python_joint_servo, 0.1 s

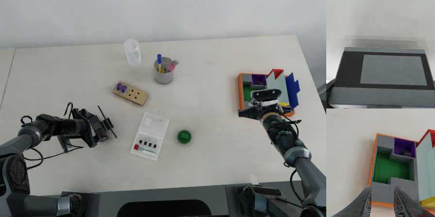R joints -9 73 -27 -39 2 27, 317 -357 149, 74 -13 -66, -2 -98 17, 26. L joints 16 98 -36 -53 38 -65, 279 243 60, 24 -45 -86, 88 47 0, 92. Camera 10 -5 860, 39 -1 -92, -5 -100 -1
right.servo_j([-0.151, 1.267, -0.472, -0.685, 0.031, 0.466])
right.gripper.move(0.026)
left.servo_j([0.285, 1.704, -0.631, -0.934, 0.658, -1.142])
left.gripper.move(0.092)

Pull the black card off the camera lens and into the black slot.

right.servo_j([-0.014, 1.284, -0.547, -0.621, 0.159, 0.464])
left.servo_j([0.196, 1.683, -0.611, -1.028, 0.587, -1.217])
left.gripper.move(0.052)
